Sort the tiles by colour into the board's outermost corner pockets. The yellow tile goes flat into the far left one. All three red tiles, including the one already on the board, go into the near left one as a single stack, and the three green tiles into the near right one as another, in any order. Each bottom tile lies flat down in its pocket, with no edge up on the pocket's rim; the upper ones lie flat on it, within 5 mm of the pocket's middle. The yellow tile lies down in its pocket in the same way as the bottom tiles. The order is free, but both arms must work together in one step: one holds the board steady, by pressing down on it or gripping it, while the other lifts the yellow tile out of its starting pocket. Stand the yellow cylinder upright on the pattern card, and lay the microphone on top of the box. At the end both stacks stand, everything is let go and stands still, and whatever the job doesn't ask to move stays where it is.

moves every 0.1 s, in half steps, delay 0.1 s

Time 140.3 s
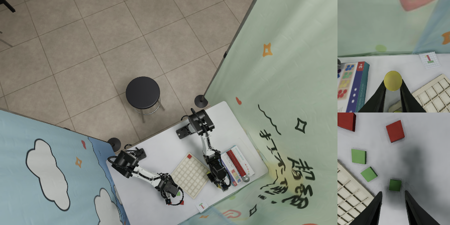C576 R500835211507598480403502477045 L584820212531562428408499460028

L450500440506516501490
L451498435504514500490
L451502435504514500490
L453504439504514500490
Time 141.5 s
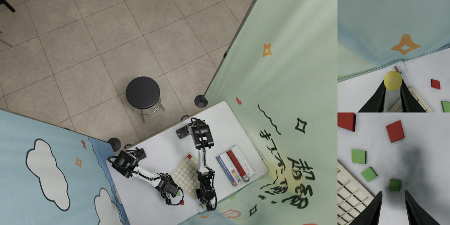C576 R500835211507598480403502477046 L561821186512565425401499484028

L482516479503508499490
L483518480503506499490
L484520478501506498490
L485518476501506498490
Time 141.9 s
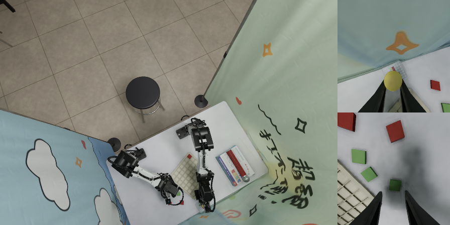C576 R500835211507598480403502477046 L559823185510566426401499486028

L487516477
L489510474
L493504476495504497490
L493498476495504497490
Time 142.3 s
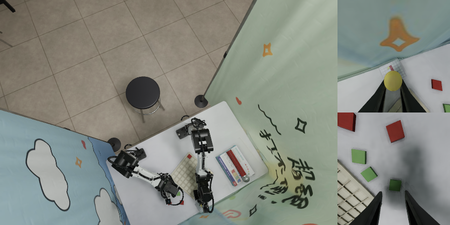C576 R500835211507598480403502477046 L558827185509568427401499487028

L496494478495502497490
L496494478495502497490
L495494479495502497490
L495496479495502497490
L497496480495502497490
L498496478495502497490
L500496479495502497490
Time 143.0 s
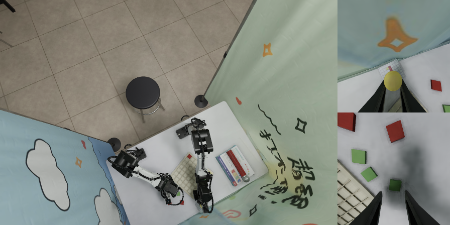C576 R500835211507598480403502477046 L557827184509568427401499488028

L499496481495502497490
L499496481495502497490
L499496481
L499498481
L499498481
L499498481
L499498481
L499498481
L498498483
L498496487
L499494493
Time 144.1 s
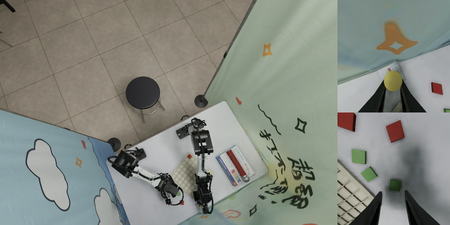C576 R500835211507598480403502477046 L557827182509567426401499488028

L500496496
hold
hold
hold
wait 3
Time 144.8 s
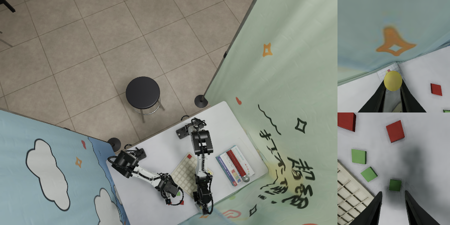C576 R500835211507598480403502477046 L557826182509566425401499488028

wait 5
L499502506504500502490
L498502512506500501490
L499504520508500502490
L499504520508500502490
L497506519508500502490
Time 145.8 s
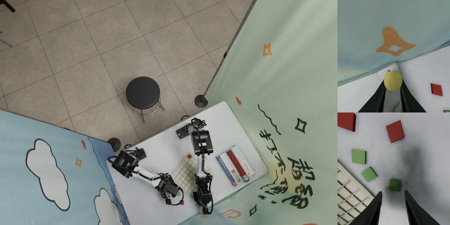C576 R500835211507598480403502477046 L557826182509566426401500488028

L498506517508500502490
L498512517510500503490
L498516517511500501490
L498516517510500503490
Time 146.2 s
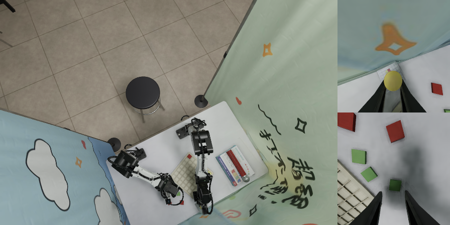C576 R500835211507598480403502477046 L557827182509567426401500488028

L498520517510500503490
L498526517512500502490
L498526517512500502490
L498530517512500502490
L498532517512500502490
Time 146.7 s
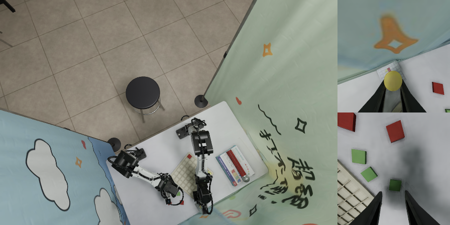C576 R500835211507598480403502477046 L557828183508568427401500488028

L498532517512500502490
L498534517512500502490
L498534517512500502490
L498532517512500502490
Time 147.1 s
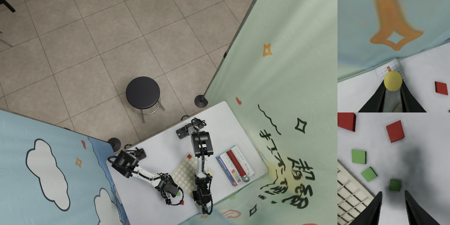C576 R500835211507598480403502477046 L557831183508570429401500488028

L497538519514500503490
L500500500500500500490
L500500500
hold
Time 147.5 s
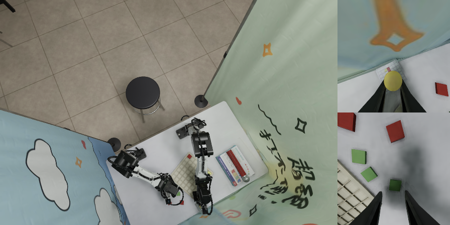C576 R500835211507598480403503477046 L557831182508570429401500488028

hold
L499502502500500500523
L499502502500500500523
L499502502500500500517
L500504504
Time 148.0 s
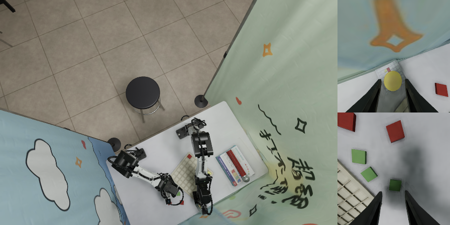C576 R500835211507598480403503477046 L557830182508569428401500489049

L500504504
L500504504
L500504504
L500504504
L500504504
L500504504
L500504504
L500504504
L500504504
L500504504
L500504504
L500504504
L500504504
L500504504
L500504504
L500504504
L500504504
L500504504
L500504504
L500504504
L500504504
L500504504
L501502503
hold
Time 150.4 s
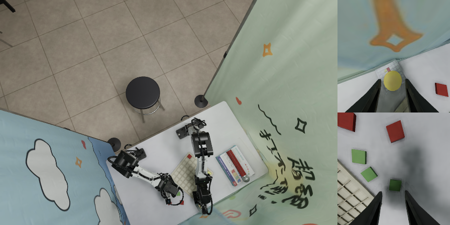C576 R500835211507598480403503477046 L557831182508569428401500489050

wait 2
R501502498501508498500
R501502498500516496500
R504504497501522494500
R505504496502528492500
R502510496502522496500
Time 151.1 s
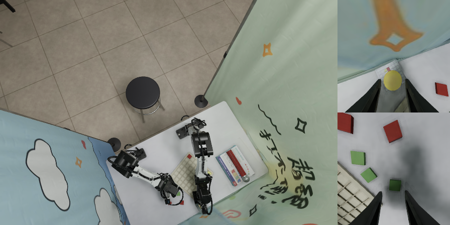C576 R500835211507598480402504482046 L557831182508569428401500489050

R500516500503516499500
R500518500504510502500
R497522501504506505500
R495528502505506507500
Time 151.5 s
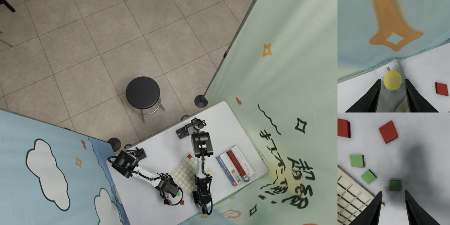C576 R500835211507598480401505489046 L557831183508570429401500489050

R496528503503504506500
R495528502505504507500
R495528502505504507500
R495528502505504507500
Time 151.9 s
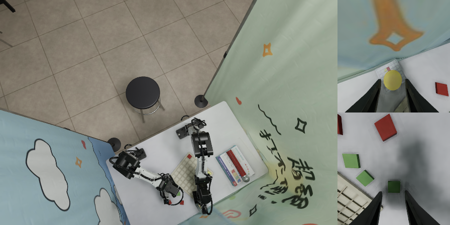C576 R499837212505598482401503489046 L557831183508570429401500489050

R494528503505504507500
R494528503505504507500
R494528503505504507500
R500500500500500500500
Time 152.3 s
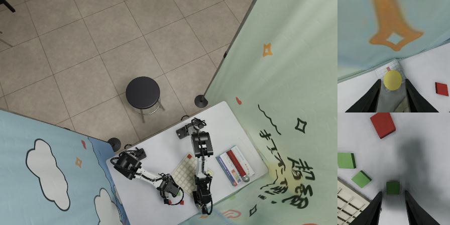C576 R499839212503598483401501489046 L557831183508570429401500489050

hold
hold
hold
R500502500500500500470
R500502500500500500470
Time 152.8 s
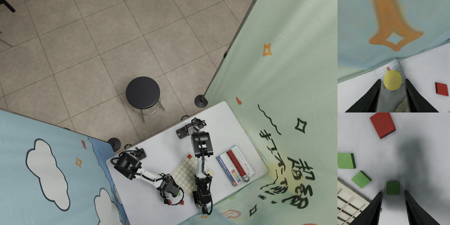C576 R499839212503598483401501489039 L557831183508570429401500489050

R500502500500500500483
R500502500500500500493
R500502500500500500493
R500502500500500500493
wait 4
R503488499497500496490 L498484517
R507472495494500490490 L497470532
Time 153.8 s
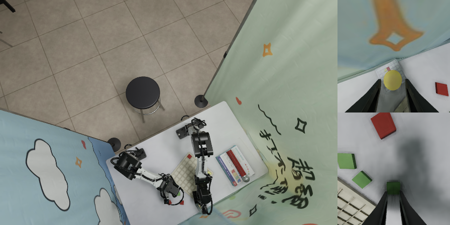C576 R499839212503598483401501489023 L557831183508570429401500489050

R510464494493500487490 L498454555504496502500
R510460494491500486490 L502436569504490500500
R506470497494500490490 L506442562504488500500
R504476502 L517456570508486502500
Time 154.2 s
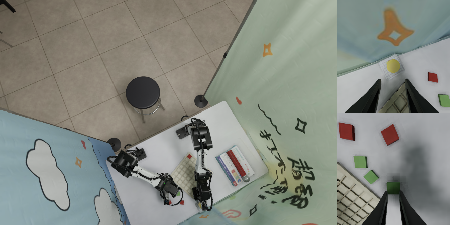C576 R501834211509597479401507489023 L556824190509570429401501488050

R503480506 L528474580512484504500
R502478510 L534480590515482506500
R506474514503492499490 L544472591513480505500
R509470521504482500490 L547468591512480504500
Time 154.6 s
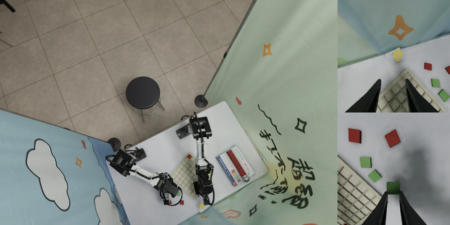C576 R502832211512597478401509489023 L559817200512572432401501484050

R510472528507474499490 L544472591513480505500
R510476537511466501490 L541478594515482506500
R511480547513462500490 L539480593515484506500
R514480550515460501490 L538482595515484506500
